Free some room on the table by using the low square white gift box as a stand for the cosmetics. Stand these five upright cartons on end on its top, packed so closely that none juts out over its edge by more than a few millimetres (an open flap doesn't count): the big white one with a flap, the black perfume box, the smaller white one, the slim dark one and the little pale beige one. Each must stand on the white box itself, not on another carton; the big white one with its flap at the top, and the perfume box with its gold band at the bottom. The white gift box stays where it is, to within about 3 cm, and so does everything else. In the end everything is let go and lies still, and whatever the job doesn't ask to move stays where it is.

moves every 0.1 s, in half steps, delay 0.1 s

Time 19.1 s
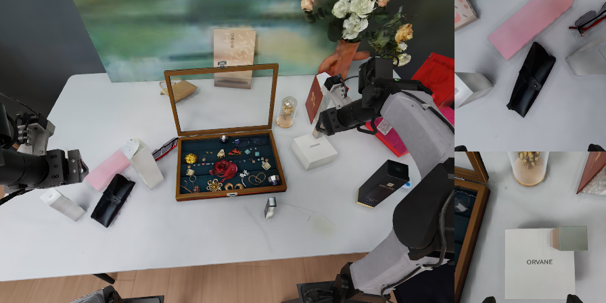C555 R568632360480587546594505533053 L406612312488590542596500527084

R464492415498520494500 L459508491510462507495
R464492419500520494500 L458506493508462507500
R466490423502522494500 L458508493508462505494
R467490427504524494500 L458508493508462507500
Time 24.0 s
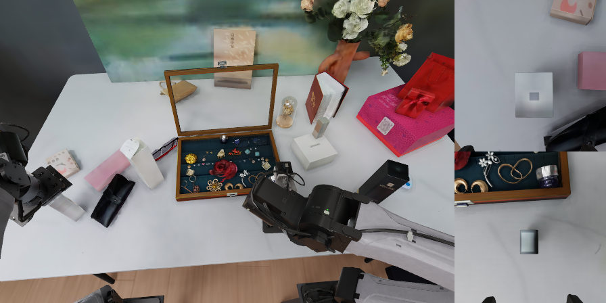C555 R528639300498587549600500503053 L384631307459588525555502584076

R497556536 L482556523
R489556541 L476552526
R479544539502496506500 L476534526506496502500
R473538534501496508500 L476520524508496505500
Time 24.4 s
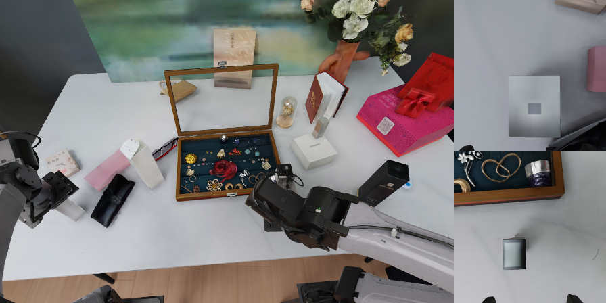C555 R531647304502587549600497501053 L382641309460589522554504584076

R476532530501496508500 L478516522508498505500
R478532526499496508500 L483516519506498502500
R480530523497496508500 L485516515
R481522519497494508500 L489508513
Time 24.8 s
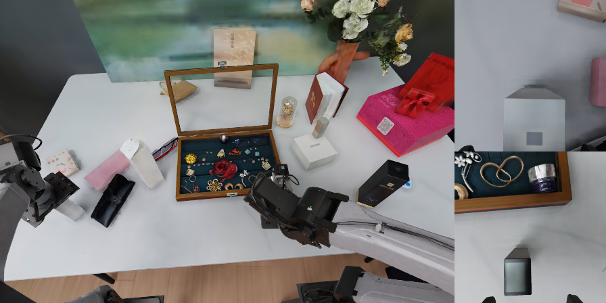C555 R530651306502587550600498501053 L380644311459588523553503585076

R483520517498494506500 L491508511
R483522517498494506500 L491510511
R485526517498496506500 L493514512
R487528519498496506500 L493516512
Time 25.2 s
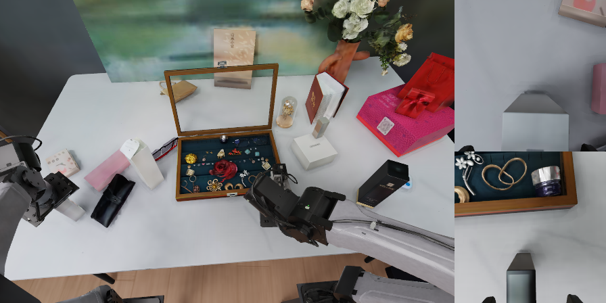C555 R529653308501587550600498501053 L378646311458588523552502585076

R487522515498496506500 L495510512
R485516513498496506500 L495504510
R485512511498496506500 L497500508
R485512509498496506500 L499500508
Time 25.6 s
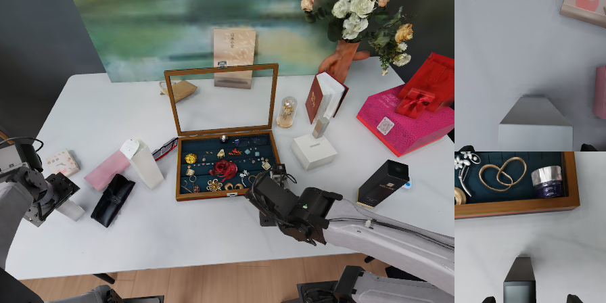C555 R529654309500587550600499501053 L378647312458588523552502586076

R487512509496496504500 L500502506
R487512507496496504500 L502502506
R489510507 L502502506
R492504503 L502502504
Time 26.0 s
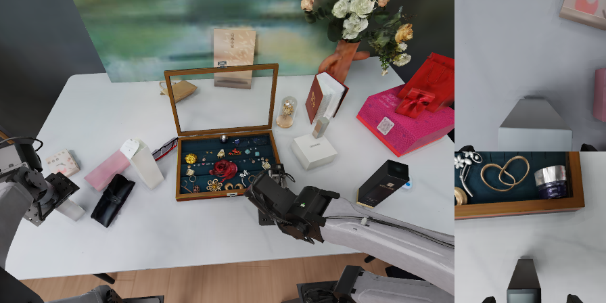C555 R528656310499587549600500502053 L377647312458588523552502586076

R494502502
hold
hold
hold
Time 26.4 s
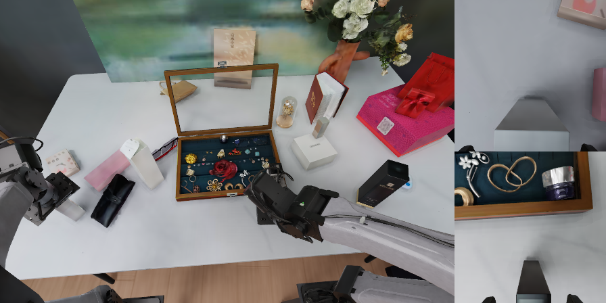C555 R527656310498587549600501503053 L378647313458588524553502585076

hold
R502500500500502500460 L500500500500500500460
R502500500500502500460 L500500500500500500460
R502500500500502500475 L500498500500500500471
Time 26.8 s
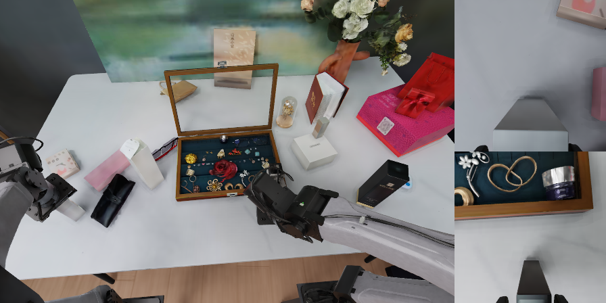C555 R527656310498587549600501503016 L378647313459588524553502585038

R502500500500502500494 L500500500500500500489
L500500500500500500492
L500500500500500500494
L500500500500500500495
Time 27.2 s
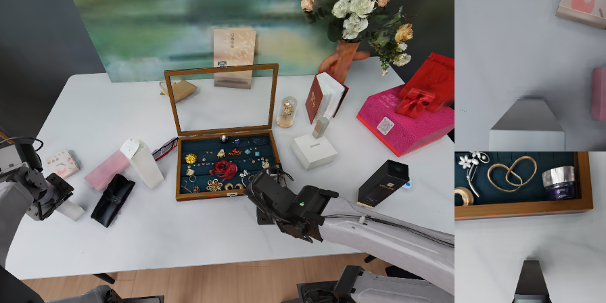C555 R527656310498587549600501503014 L378647313459588524553502585033

R502500500500500500505 L500500500500500500495
R502482500500500500490 L500472500500500500481
R502464500 L500446500
R502436500 L514410497500504500490
R502410504 L528378500502510502490
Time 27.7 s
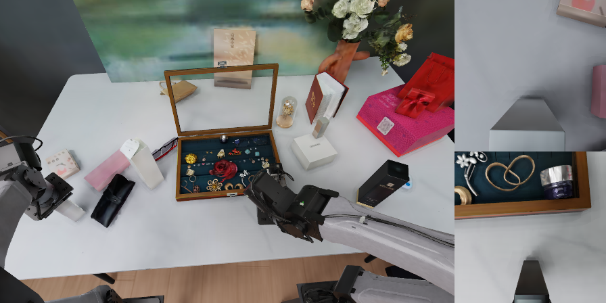C555 R528655310499588548600500503013 L378645313459588523553502585033

R515398515502494502490 L553390494502514502490
R533402520502492500490 L573410485500516502490
R537426513500490498490 L570440481500512502490
R537440515498486498490 L570454479500510502490
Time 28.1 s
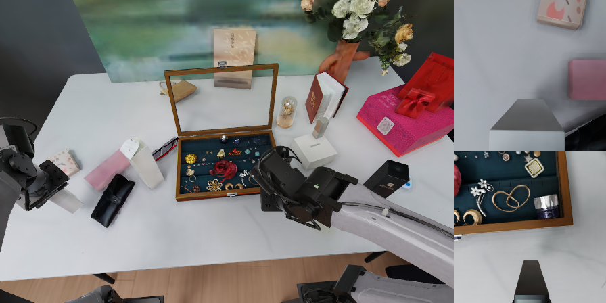C555 R530642314498587550600502501013 L384633314461588527559502580033

R539450521498482498490 L570458479502508502490
R542454531498482500490 L578458480504508504490
R538454533502480500490 L580464476504508504490
R534458535504476502490 L578472472504506506490
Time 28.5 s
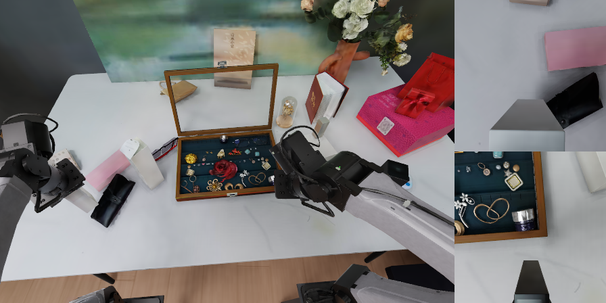C555 R538638319499588547600500502013 L397630314466589530568501573033

R532462534504474502490 L574482469502506506490
R531462540506474504490 L573486467500506506490
R525462544508474505490 L571486467500504506490
R523462548510474505490 L568486469502504506490
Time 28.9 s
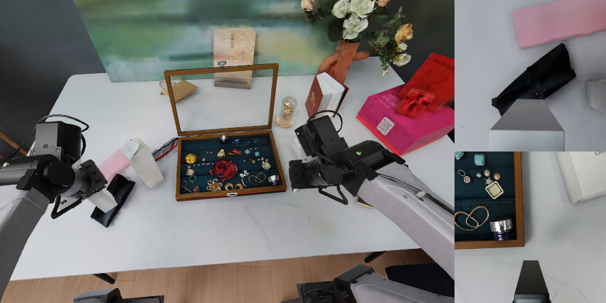C555 R547637324498589545600500506013 L412629314470589534576501565033

R520466554510474505490 L567486467502504506490
R522466558512474505490 L563486467504504506490
R521464562512476507490 L561484468503504508490
R521462564514476507490 L560484470503504508490
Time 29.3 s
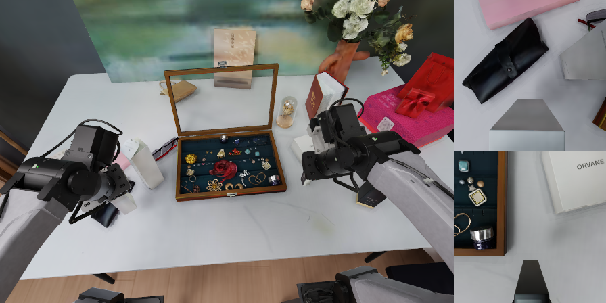C555 R555637330495590542599500511013 L427629312474589537583501556033

R521460564514474507490 L558484472503504508490
R523462564516474505490 L558482476504504506490
R523462564516474505490 L555482482505504508490
R525462564516476505490 L559478486505504508490
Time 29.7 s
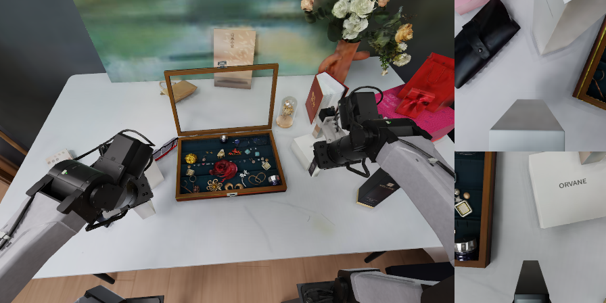C555 R564636338491591542599502517013 L443630308479590539589501546033

R525462564516476505490 L561474490508504507490
R525462564514478503490 L561470492510504505490
R525466564514478503490 L559472494510504505490
R525470562512478503490 L561474494510504507490
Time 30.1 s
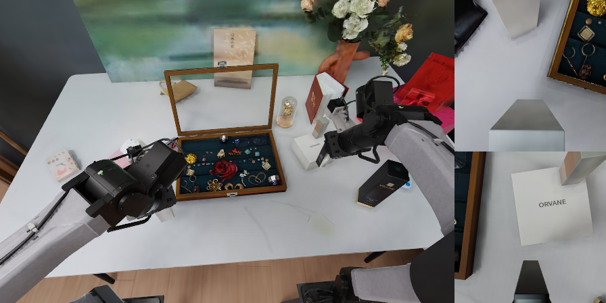C555 R570635345489590542598502521013 L455630307482590541593501538033

R528474558512478505490 L561476494510504507490
R526478558510480505490 L561482494510504507490
R524482556510480505490 L558488496510504507490
R516490555508482505490 L550502498510502505490
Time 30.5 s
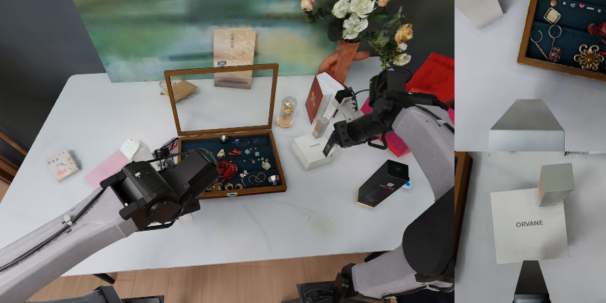C555 R578635353487589543597502526013 L469631306485590542595502530033

R510496549508482505490 L544510501512502505490
R501494540508484505490 L530506506514498503490
R495492534510486505490 L515512511514498501490
R493488534512488503490 L503518510512496503490
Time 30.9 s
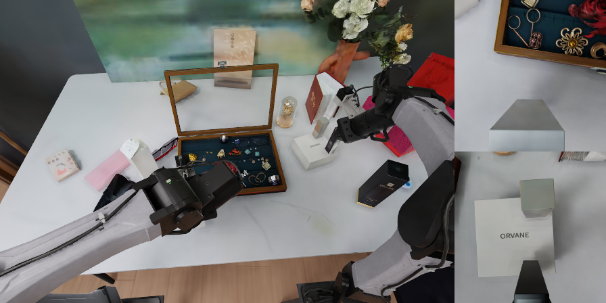C555 R581638358484590541595503530013 L477636304487590542597502525033

R493486536512490503490 L495522510512496505490
R495484538514492503490 L497516510512498505490
R493480536514492503490 L497506510512498503490
R493480534514492503490 L495502510512498505490
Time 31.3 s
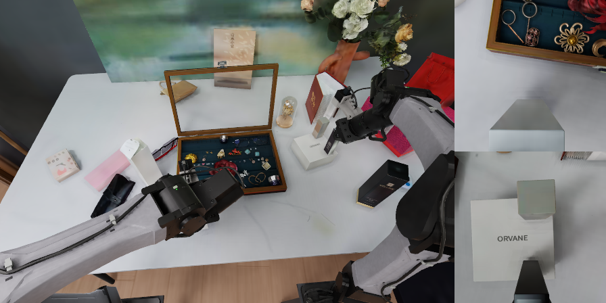C555 R582640360484590540595503531013 L478640304487590542597502525032

R493478536514492503490 L493502510512496505490
R493480536514494503490 L491506507510496507490
R493482536514494503490 L491508507510496507490
R493482536514494505490 L491508507510496507490
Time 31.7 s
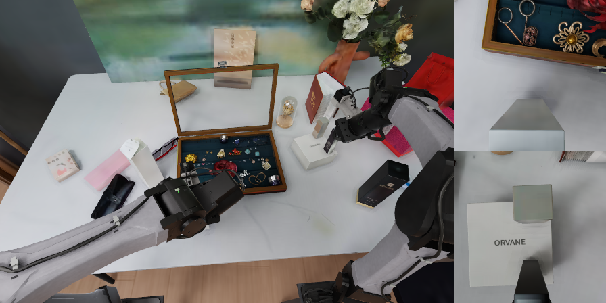C555 R582641361484590540595503531013 L478643304488590542597502525032

R493482534514494505490 L491502507510496505490
R492478529512494505490 L491496507510496505490
R492478527512494503490 L491492507510496505490
R492478525512494503490 L492490505510496507490
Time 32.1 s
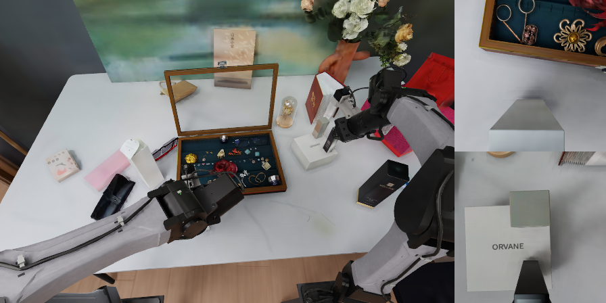C555 R582642362484590541595503531013 L478644305488590543597501525032

R492478523512494503490 L490490505510496507490
R492478523512494503490 L490492503508498507490
R492480521510494503490 L490494503506498504490
R493484516508494503490 L492496501
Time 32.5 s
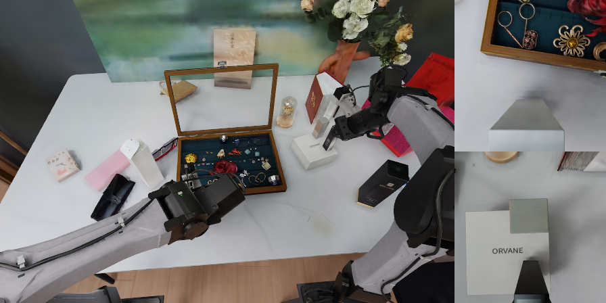C555 R582641364483589543595503532013 L478644305486588545597502525032

R495492508504496502490 L494498500
R496498502 L496498498
L498498496
hold
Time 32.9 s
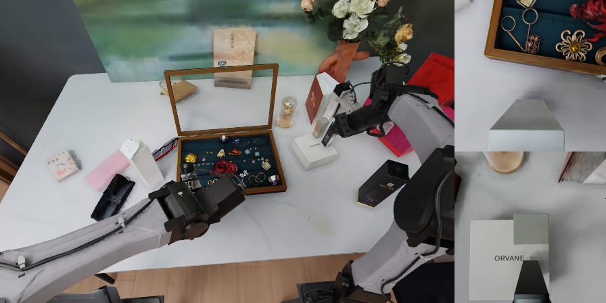C555 R581639365481587545594503534013 L477643306485587547597503526032

hold
hold
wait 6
R499506508 L498504500
R499510514 L498510500
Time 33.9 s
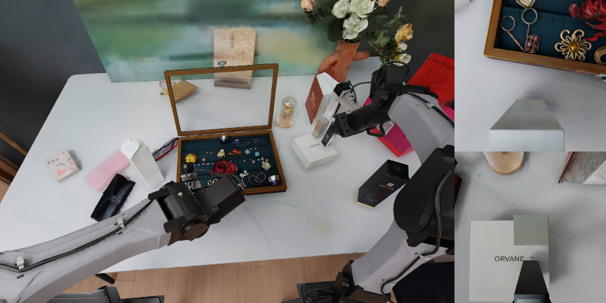C555 R581639365481587545594503534013 L477643305486587547597502526032

R497510514 L500512500
R497508514 L504510502
R499504516 L508510505
R497502518 L510510505
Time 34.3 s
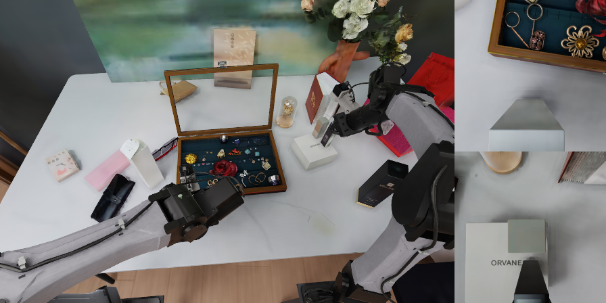C555 R582641367481588544594504534013 L476645304484588546597504526032

R495506518 L510512507
R495506520 L514512507
R493504516 L513508509
R493502512 L513506509
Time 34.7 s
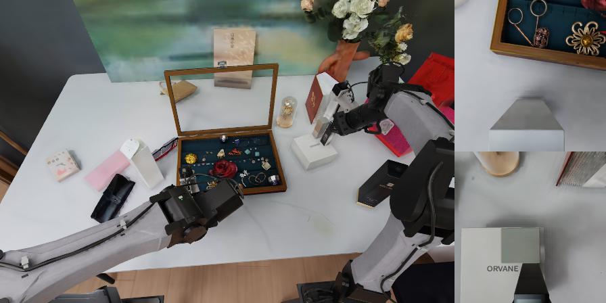C555 R582642369481588544594504534013 L475646304483588545596505526032

R493502508 L515504509504500494490
R494502506 L515502509
R494502506 L513502509
R492502505 L513502509
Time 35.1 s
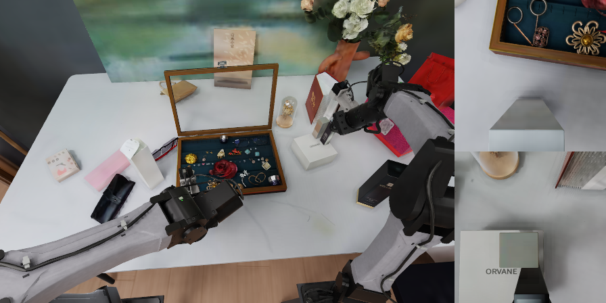C555 R582642370481588544594503534013 L476647304483588545596505526032

R494502504 L512502507
R498502502 L508502505
L504502502
R504504498
